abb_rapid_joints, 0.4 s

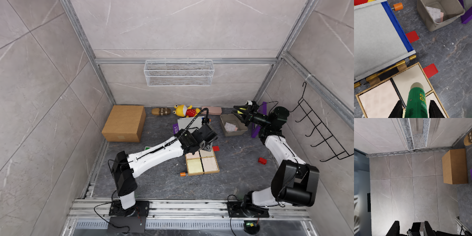R joints -14 85 58 37 -75 105, 388 -238 355, 48 88 4, -7 9 -99, 27. L joints -61 102 97 -47 -16 -36, 271 -86 242, 54 -38 -75, -38 -91 19, 29. Camera -122 54 892, 65 1 -76, 1 -100 0
T_ROB_R: MoveAbsJ [-14.4,85.2,58.2,36.8,-75.4,105.1], vmax, fine, tool0;
T_ROB_R: g_MoveTo 26.9;
T_ROB_L: MoveAbsJ [-61.0,102.2,97.2,-46.8,-16.4,-36.4], vmax, fine, tool0;
T_ROB_L: g_MoveTo 29.2;

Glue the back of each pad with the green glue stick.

T_ROB_R: g_MoveTo 0.0;
T_ROB_L: MoveAbsJ [-66.3,96.6,87.7,-19.7,-31.9,-71.1], vmax, fine, tool0;
T_ROB_L: g_MoveTo 0.0;
